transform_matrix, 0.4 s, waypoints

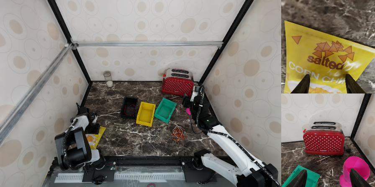R 341 -268 278, 95 -16 -27, -16 -99 1, 67. L 197 393 31, 8 7 -99, 0 -100 -7, 58. Camera -129 61 866, 64 -1 -77, 0 -100 1
right matrix: 0.266 -0.159 0.951 0.341 -0.033 -0.987 -0.156 -0.268 0.964 0.010 -0.267 0.278; gripper: 0.067
left matrix: 0.996 0.001 0.085 0.197 -0.004 -0.998 0.068 0.393 0.084 -0.069 -0.994 0.031; gripper: 0.058

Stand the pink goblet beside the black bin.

right matrix: 0.274 -0.225 0.935 0.329 -0.053 -0.974 -0.219 -0.331 0.960 0.010 -0.279 0.231; gripper: 0.085
left matrix: 0.997 0.067 0.033 0.197 0.066 -0.998 0.006 0.342 0.033 -0.004 -0.999 0.028; gripper: 0.057
